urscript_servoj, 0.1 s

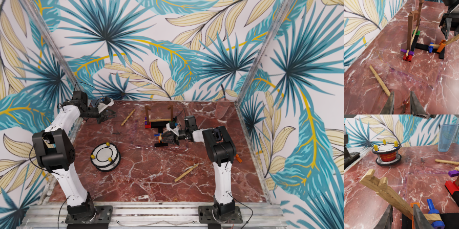R joints 16 124 68 12 -74 -40, 376 -26 88, -8 98 -19, 100 7 -7, 31. L joints 10 114 97 -50 53 67, 466 252 192, 36 -75 -56, -91 -40 -5, 21. Camera -110 -60 911, 63 -2 -78, 0 -100 2
servoj([0.2814, 2.1701, 1.1790, 0.2106, -1.2868, -0.7032]) # right
rq_move(171) # right
servoj([0.1783, 1.9974, 1.6969, -0.8757, 0.9330, 1.1664]) # left
rq_move(197) # left

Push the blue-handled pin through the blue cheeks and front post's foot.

servoj([0.3050, 2.1268, 1.0512, 0.4341, -1.2525, -0.7563]) # right
rq_move(153) # right
servoj([0.1939, 2.0046, 1.6977, -0.9234, 0.9633, 1.1750]) # left
rq_move(195) # left
